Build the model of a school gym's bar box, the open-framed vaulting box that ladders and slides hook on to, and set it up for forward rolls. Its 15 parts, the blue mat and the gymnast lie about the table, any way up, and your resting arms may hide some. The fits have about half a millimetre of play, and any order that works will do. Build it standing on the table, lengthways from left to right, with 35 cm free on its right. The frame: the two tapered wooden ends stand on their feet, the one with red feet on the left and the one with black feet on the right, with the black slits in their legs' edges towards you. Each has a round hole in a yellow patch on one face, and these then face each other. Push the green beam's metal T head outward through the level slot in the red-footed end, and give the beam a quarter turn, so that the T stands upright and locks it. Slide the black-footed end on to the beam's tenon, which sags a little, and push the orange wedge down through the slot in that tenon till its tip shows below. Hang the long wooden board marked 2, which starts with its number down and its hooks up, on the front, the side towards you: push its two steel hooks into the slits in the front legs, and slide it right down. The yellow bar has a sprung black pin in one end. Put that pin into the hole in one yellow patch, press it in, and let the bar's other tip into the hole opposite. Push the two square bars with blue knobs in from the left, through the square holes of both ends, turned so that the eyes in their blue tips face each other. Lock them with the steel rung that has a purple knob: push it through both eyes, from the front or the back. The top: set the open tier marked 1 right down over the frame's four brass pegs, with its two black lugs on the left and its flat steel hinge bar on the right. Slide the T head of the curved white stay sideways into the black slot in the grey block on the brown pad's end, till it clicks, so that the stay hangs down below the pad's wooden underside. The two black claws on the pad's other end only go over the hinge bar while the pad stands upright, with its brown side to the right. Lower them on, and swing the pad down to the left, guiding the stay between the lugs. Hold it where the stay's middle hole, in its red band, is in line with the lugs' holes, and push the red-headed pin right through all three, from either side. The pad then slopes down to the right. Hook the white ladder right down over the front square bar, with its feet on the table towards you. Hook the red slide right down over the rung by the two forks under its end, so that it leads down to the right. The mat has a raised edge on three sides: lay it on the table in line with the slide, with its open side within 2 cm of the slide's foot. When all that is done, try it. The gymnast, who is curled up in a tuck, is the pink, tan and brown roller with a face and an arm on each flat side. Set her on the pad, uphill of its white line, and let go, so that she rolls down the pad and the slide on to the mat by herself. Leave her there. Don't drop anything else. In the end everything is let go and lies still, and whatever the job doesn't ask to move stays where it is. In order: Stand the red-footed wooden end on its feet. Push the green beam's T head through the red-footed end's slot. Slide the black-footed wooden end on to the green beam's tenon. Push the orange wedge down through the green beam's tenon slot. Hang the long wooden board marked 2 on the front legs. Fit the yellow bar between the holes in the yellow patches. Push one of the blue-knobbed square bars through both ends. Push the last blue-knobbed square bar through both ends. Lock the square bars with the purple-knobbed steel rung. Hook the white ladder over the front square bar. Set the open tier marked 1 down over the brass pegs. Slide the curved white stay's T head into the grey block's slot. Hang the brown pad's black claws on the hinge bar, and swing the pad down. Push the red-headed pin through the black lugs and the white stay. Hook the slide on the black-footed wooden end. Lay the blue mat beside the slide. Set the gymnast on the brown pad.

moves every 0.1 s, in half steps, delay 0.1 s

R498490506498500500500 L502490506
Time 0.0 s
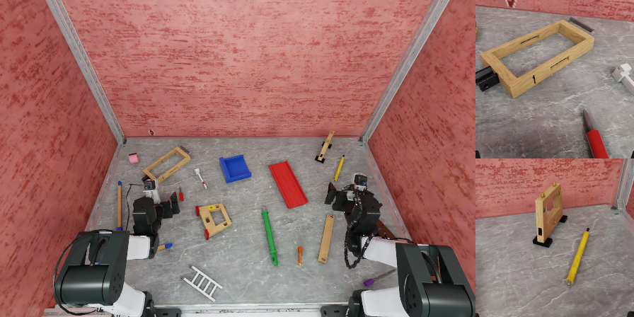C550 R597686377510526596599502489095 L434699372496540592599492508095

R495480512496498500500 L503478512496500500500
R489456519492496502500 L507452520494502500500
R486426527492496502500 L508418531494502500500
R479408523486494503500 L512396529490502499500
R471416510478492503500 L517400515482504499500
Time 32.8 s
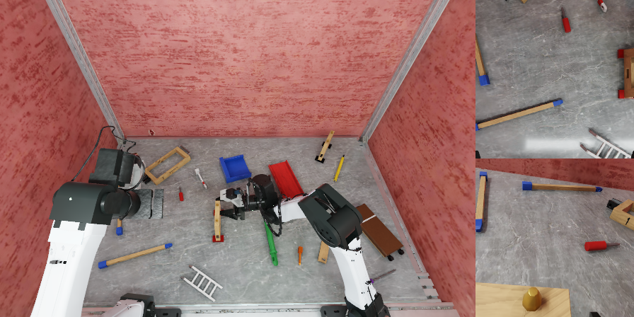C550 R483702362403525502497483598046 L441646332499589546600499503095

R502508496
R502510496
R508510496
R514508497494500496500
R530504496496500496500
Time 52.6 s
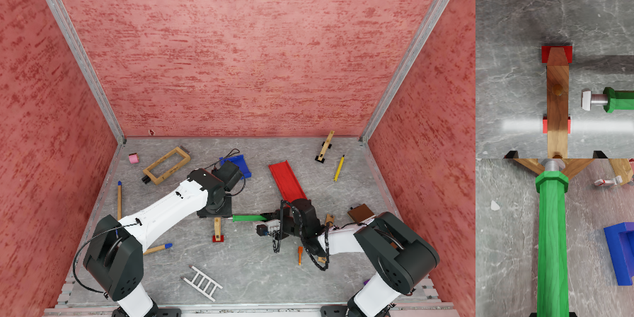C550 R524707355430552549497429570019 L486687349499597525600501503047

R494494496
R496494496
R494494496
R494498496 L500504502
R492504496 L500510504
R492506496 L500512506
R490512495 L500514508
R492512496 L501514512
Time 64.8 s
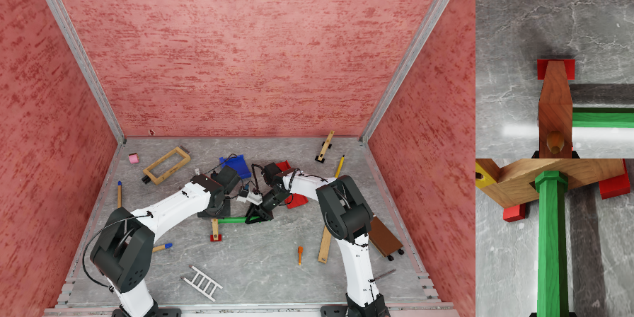C550 R510714354432565466496542590018 L484698353496596526600502505016

R513498477442502499490 L508500498
R513496477442504499490 L508500498
R513498477454504499490 L508500498
R513498479466504500490 L508500498
R515498481476504501490 L508500498
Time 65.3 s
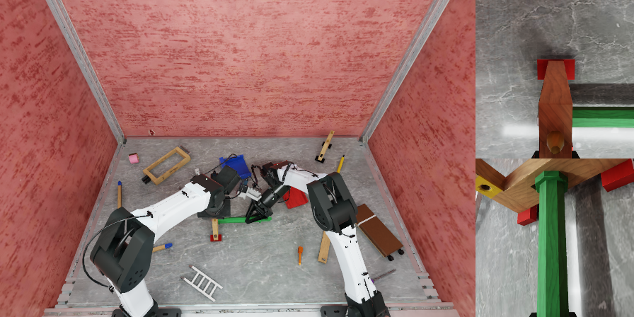C550 R510714354433556452496562578018 L484698353496596526600502505016

R513498483478504501490 L508500498
R513498483480504501490 L508500498
R513500483480504501490 L506500498
R513500483480506501490 L506500498
R513500483480506501490 L506500498
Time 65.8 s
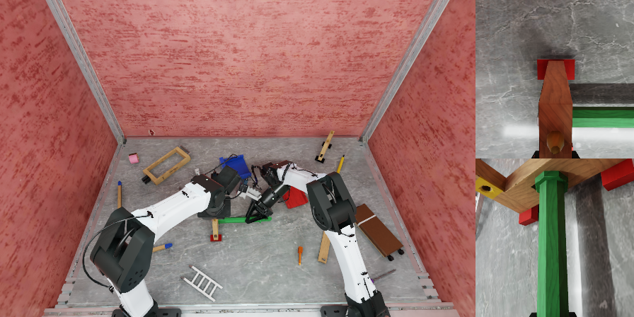C550 R511714354433556451496563577018 L484698353496596527600503505016

R513500483480504501490 L506500498
R513500483482504501490 L506500498
R513500483482504501490 L506500498
R513500483480506501490 L506500498
R513500483480506501490 L506500498
R513500483482504501490 L506500498
R513500483482504501490 L506500498
R513500483482504501490 L506500498
R513500483482504501490 L506500498
R513500483482504501490 L506500498
R513500483480506501490 L506500498
R513500483480506501490 L506500498
R513500483482504501490 L506500498
R513500483482504501490 L506500498
R513500483482504501490 L506500498
R513500483480504501490 L506500498
R513500483482504501490 L506500498
R509500482482504503490 L506500498
R507502480482502503490 L506500498
R505504480482502503490 L506500498
R501504480482500505490 L506500498
R499506478482500505490 L506500498
R497506478482500505490 L506500498
R497506476482500505490 L506500498
R497506478482500505490 L506500498
R497506478484500505490 L506500498
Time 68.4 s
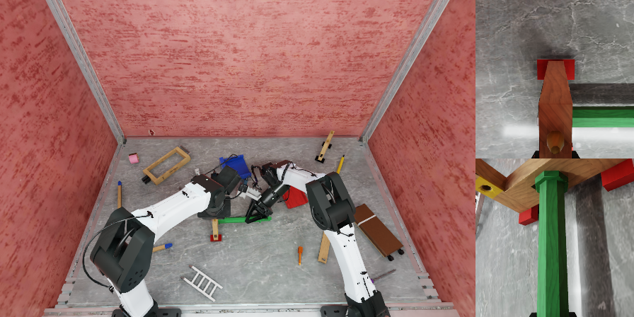C550 R510714354433555450495563577018 L484698353496596527600503505016

R497504476482502505490 L506500498
R499504476482502503490 L508500500
R499504476484502503490 L508500500
R499504476484502503490 L508500498
R499504476484502503490 L508500500
R501502474480502503519 L508500500
R504498470478502503519 L508500500
R506496468478502503517 L506500500
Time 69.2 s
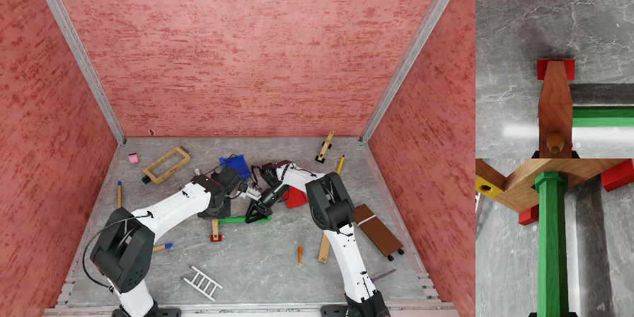C550 R510714354433555450494563577028 L485698353497596526600502504016

R512490467476502501500 L492500504
R514492469476504501500 L482500505500494504490
R514492471476504501500 L478500507502494504490
R518490473476504501500 L478500507502494504490
R521486475476504501500 L478500507502494506490
R531480482476504501500 L478500507502494506490
R541472490476504501500 L478500507502494504490
R552462501478504499500 L478500507502494504490
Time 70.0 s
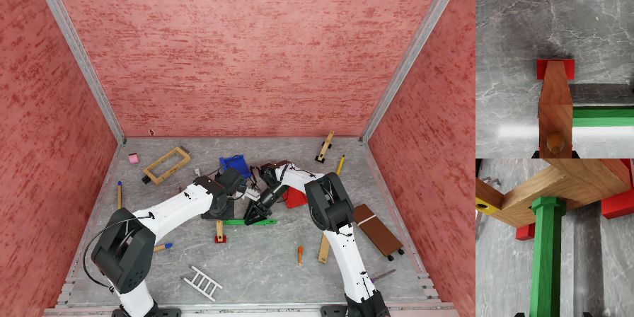C550 R510714354433555449493564577036 L488698352501597526600499502016

R564458508478504497500 L478500507500494506490
R572458508483506487500 L478500507500494506490
R574458504487508477500 L478500507502494504490
R574460504496512466500 L478500507502494504490
R574450510504516460500 L478500507500494506490
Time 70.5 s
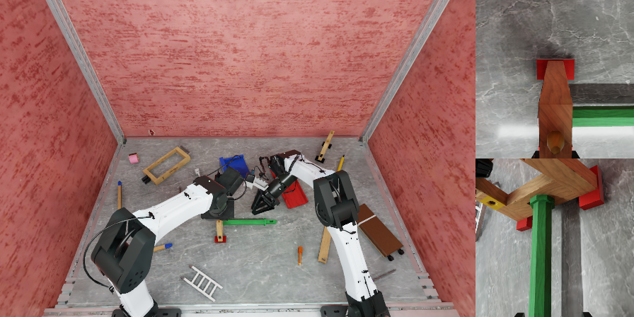C550 R517708361434558453498562579036 L488698352501597526600499502016

R573436524512522459500 L478500507502494506490
R572436532518526459500 L478500507502494504490
R574452540518532459500 L478500507502494506490
R576466542516534461500 L478500507500494506490
R578474546516538463500 L478500507500494506490
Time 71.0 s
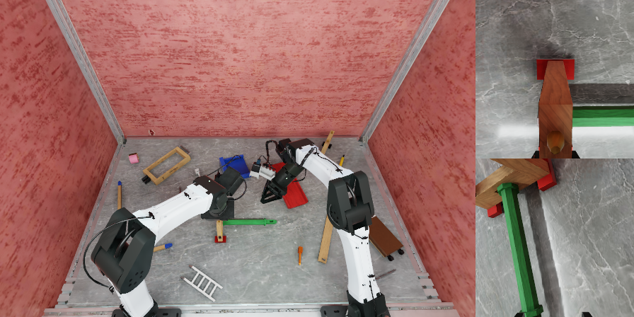C550 R526700370444578472521547586036 L488698352501597526600499502016

R577476548516540465500 L478500507502494504490
R577474550518544467500 L478500507502494506490
R577474550518544469500 L478500507502494506490
R577474550520546473500 L478500507500494506490
R579476552519548475500 L478500507502494506490
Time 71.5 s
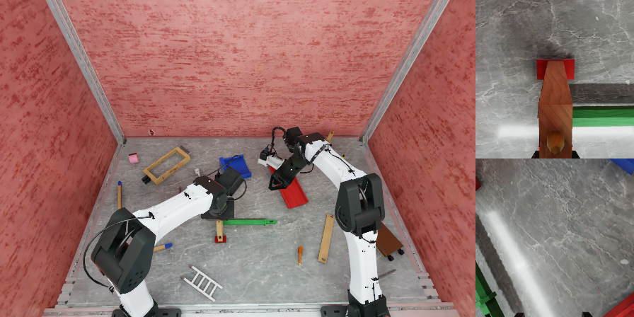C550 R535697383456590497549526583036 L488698352501597526600499502016

R581476553519548477500 L478500507502494506490
R581474557521550479500 L478500507502494506490
R581474555523550481500 L478500507502494504490
R581472555523552483500 L478500507500494504490
R581470555525552485500 L480500505500494504490
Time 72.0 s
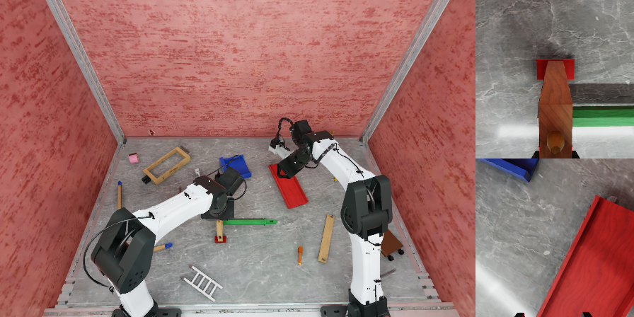C550 R546694396471593522572507569036 L488698352501597526600499502016

R581466557527552487500 L482500505500496504490
R583466555527552489500 L482500505500496504490
R583464555529552490500 L482500505500496504490
R585464553531554492500 L482500505500494506490
R585462551530554494500 L482500505502496504490
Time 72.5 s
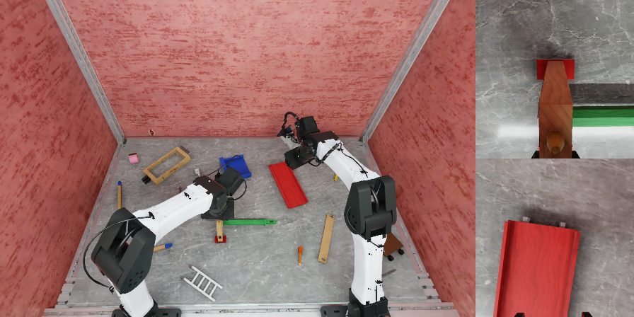C550 R555691408487589543589492545036 L488698352501597526600499502016

R587460549532554496500 L482500505500496504490
R587456549534554496500 L482500505500496504490
R590460545534554498500 L482500505500496504490
R590460543536554500500 L482500505500496504490
R590460539536554500500 L482500505500496506490
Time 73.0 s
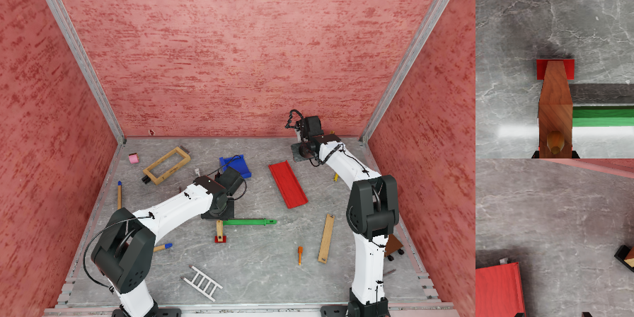C550 R566689418504581559598485515036 L488698352501597526600499502016

R592462537538554500500 L482500505502494504490
R592462533538554502500 L482500505502494504490
R593468529538554502500 L482500505500496504490
R591474523538552504500 L482500505500496504490
R587478519536548502500 L482500505500496504490
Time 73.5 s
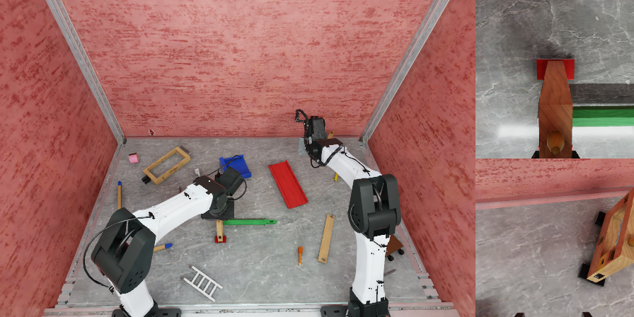C550 R577686425521568570598487483036 L488698352501597526600499502016

R577484512528540502500 L482500505500496504490
R570486508526536501500 L482500505500496504490
R564492504522532501500 L482500505500494504490
R560504497516528499500 L482500505500494506490
R558506497514526499500 L482500505500496506490
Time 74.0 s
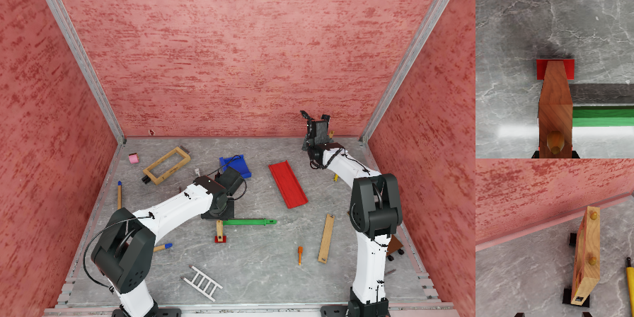C550 R584684428533557575593495463036 L488698352501597526600499502016

R554506495510522499500 L482500505500496504490
R552512495510522499500 L482500505500496504490
R552516493508522498500 L482500505500496504490
R551520491506520498500 L482500505500496504490
R547520491502516496500 L482500505502496504490
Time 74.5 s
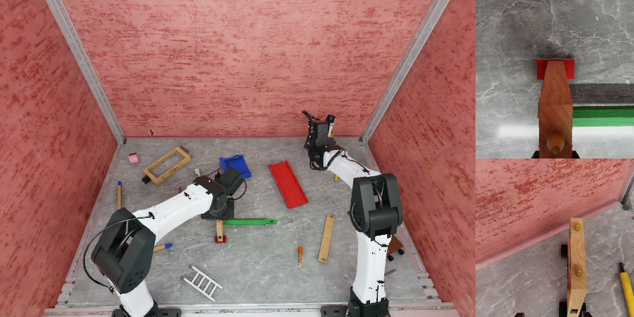C550 R588682429538551577589501455036 L488698352501597526600499502016

R541522490498514496500 L482500505500494504490
R539524490496510496500 L482500505500494504490
R537524490496510496500 L482500505500496504490
R535524490494508494500 L482500505502496506490
R535524490494508494500 L482500505502496506490
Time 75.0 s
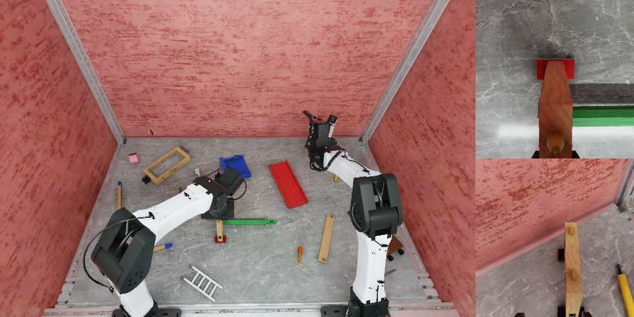C550 R589682430540550577588503452036 L488698352501597526600499502016

R535526488494508494500 L482500505500496504490
R535526488494508494500 L482500505500494504490
R535524488494508494500 L482500505500494504490
R535526488494508494500 L482500505500496504490
R535526488494508494500 L482500505500496504490
R535526488494508494500 L482500505500496504490
R535526488494508494500 L482500505500496504490
R535526488494508494500 L482500505500496504490
R531522490494508496500 L482500505500496504490
R524516493496506496500 L482500505500494506490
R520514493496504496500 L482500505502494504490
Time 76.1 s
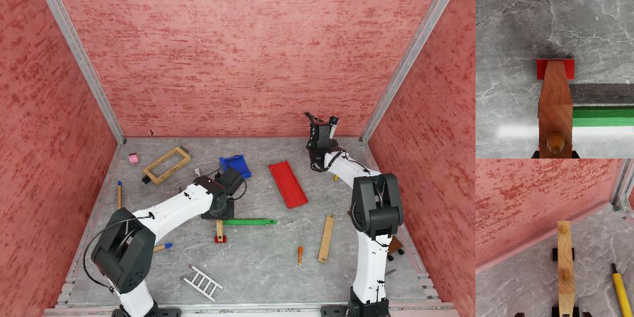C550 R591683429542550576587502451036 L488698352501597526600499502016

R520514493496504496500 L482500505500496504490
R520514493496504496500 L484500503
R520516493496504496500 L484500503
R520516493496504496500 L484500503500496504490
R518514493496504496500 L484500503500496504490
R514510495496504496500 L484500503500496504490
R512510495496504496500 L484500503500496504490
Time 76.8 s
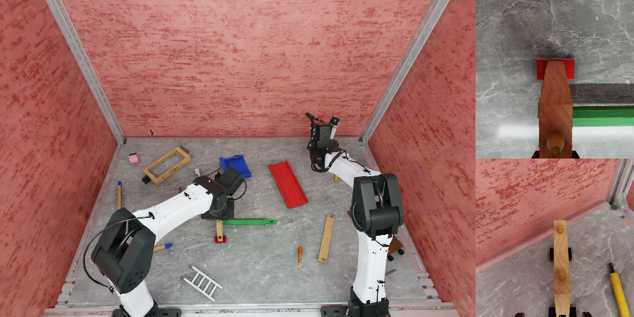C550 R591684429542550576587502450036 L488698352501597526600499502016

R512510497 L484500503500496504490
R512510497 L484500503
R510510497 L484500503
R510508497 L486500503
R510508497 L490500499
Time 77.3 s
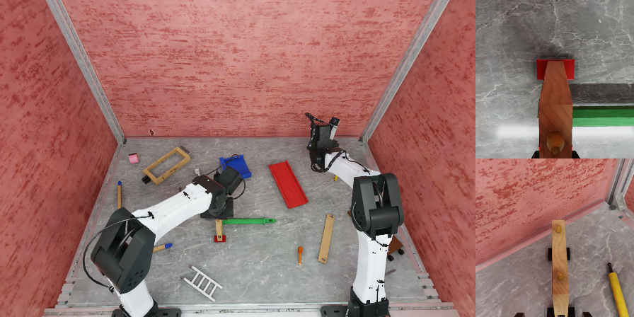C550 R592684429543550575586501450036 L487698353501597526600499503016

R510508497 L492500498
R510508497 L494500498
R521522517496500498511 L494500498
R532536536496500498511 L494500498
R541542554496500498506 L494500498
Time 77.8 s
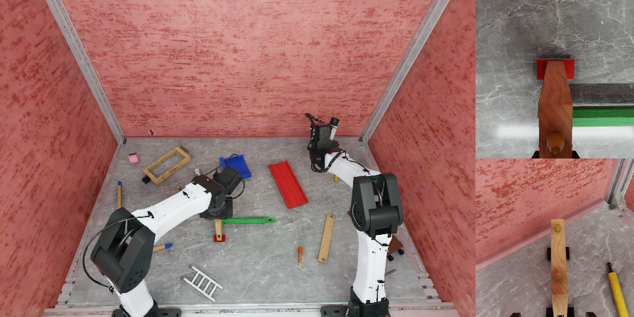C550 R593686429544550575586500449044 L487698353501597526600499503016

R537534560 L494500498
R523514549502494500500 L494500498
R512502541502492500500 L494500498
R508498536504492500500 L494500498
R506496532504492500500 L494500498
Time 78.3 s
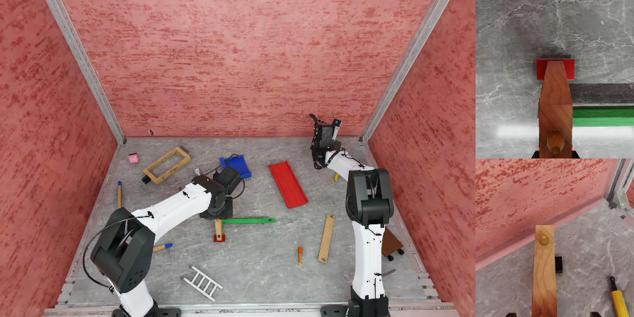C550 R600694438546551573585498448047 L487698353501597526600499503016

R508502529502494500500 L494500498
R509502525
R507498526
R503496518
R505496518
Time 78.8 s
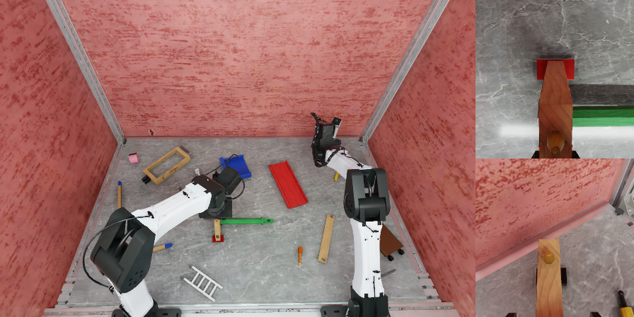C550 R601696441545551573586498448047 L486698353499597526600500503016

R505500518
R507502520
R507504518
R505502512
R504498508
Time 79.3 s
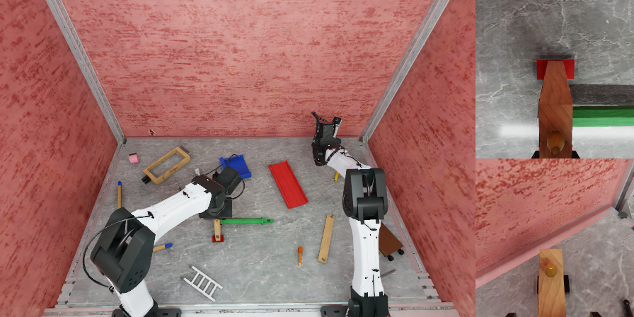C550 R602697444545550574586499449047 L486698353499597526600500503016

R500494506
R500494506
R500494506
R500494506
R500494506
R500496504
hold
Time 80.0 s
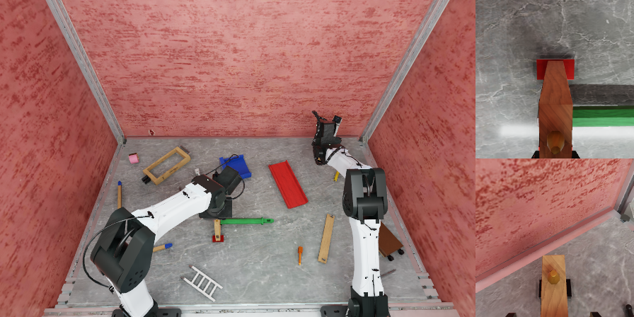C550 R602696445544550575586499450047 L486698353499597526600500503016

R500506498
R500506498
hold
hold
hold
R502502500500500500460
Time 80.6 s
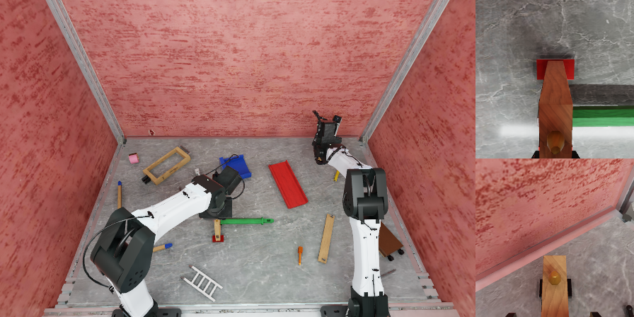C550 R602696445543551575587499451047 L486698353499597526600500503016

R502502500500500500460
R500500500500500500472
R500500500500500500485
R500500500500500500485
R500500500500500500485
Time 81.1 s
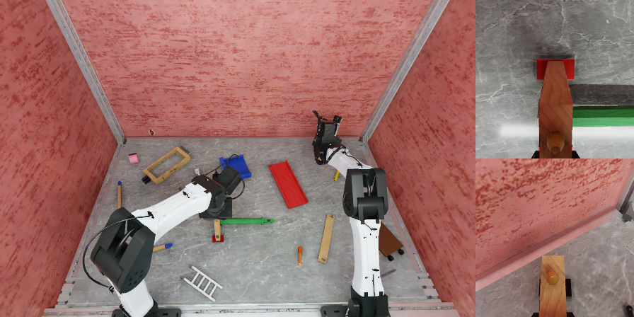C550 R603697445543551575587499451016 L486698353499597526600500503016

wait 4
R500492500
R500484500
R496466498
R492450498
R469438488502496500490
R445426481504494500490
R426422468508490500490
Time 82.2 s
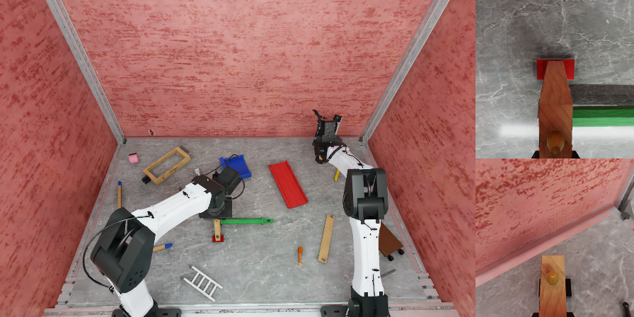C550 R602696444543553573587497451016 L486698353499597526600500503016

R404418457508488502490
R395414450510486503490
R426416468514492503490
R436414466518494503490
R440410463520496505490
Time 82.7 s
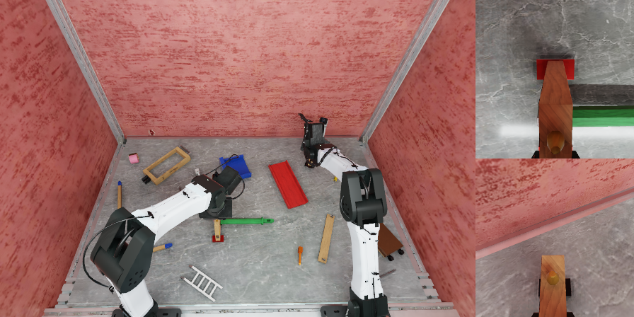C550 R586695437536557574591494460016 L486698353499597526600500503016

R433408452520494505490
R442406465522496505490
R434404462524494505490
R436404458526494505490
R435404448526494505490
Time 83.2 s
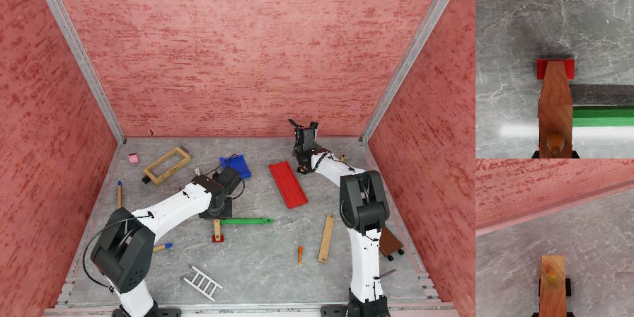C550 R576695430532559574594493465016 L486698353499597526600500503016

R448402463528498506490
R446400463530498508490
R448402457530498508490
R443406443528496508490
R452408455528498508490
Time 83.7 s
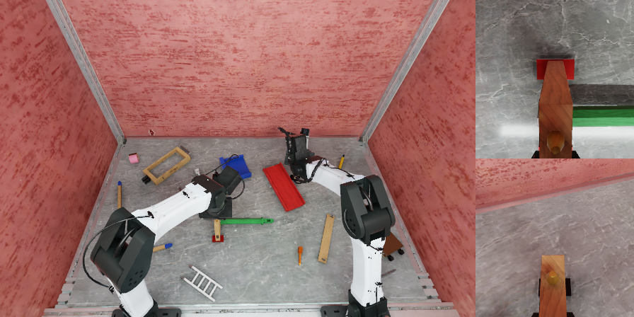C550 R565694418526560576596493473016 L486698353499597526600500503016

R452410455528498510490
R455414449528498510490
R453420435526496509490
R461420450526498509490
R461422450527496512490
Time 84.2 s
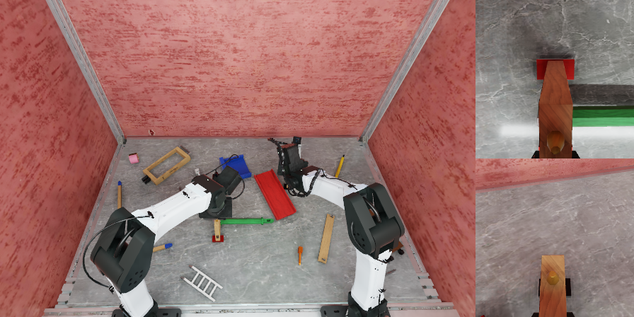C550 R555692406520560577598493480016 L486698353499597526600500503016

R465426444527498512490
R462434428525496511490
R465432446523496511490
R467436444523496513490
R469444438523494513490
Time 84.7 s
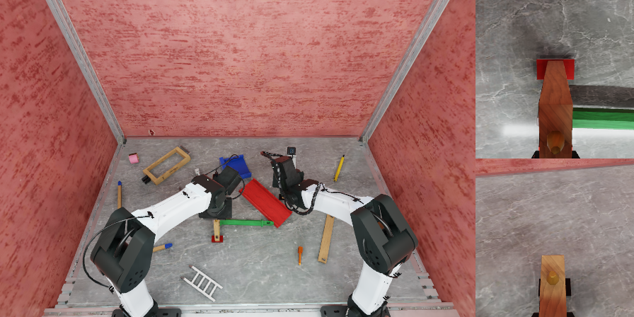C550 R549690394514558580599494487016 L486698353498597526600501502016

R470452422521494513490
R475454441519496511490
R481456441519496511490
R487456439521498513490
R490458423521496513490
